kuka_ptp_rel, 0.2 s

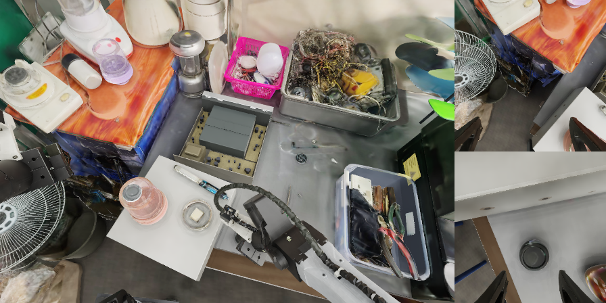R joints 38 78 41 -33 -10 -22, 202 -37 45, 16 33 -93, 88 -47 -2, 55. L joints 34 67 81 -63 5 5, 257 388 293, 59 30 -75, 46 -89 0, 92. Camera 84 9 699, 50 4 -86, 9 -100 1

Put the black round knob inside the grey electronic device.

R: PTP_REL {A1 -0.10, A2 0.17, A3 -1.24, A4 1.79, A5 -0.08, A6 0.13}
R: GRIP(56.4)
L: GRIP(93.2)
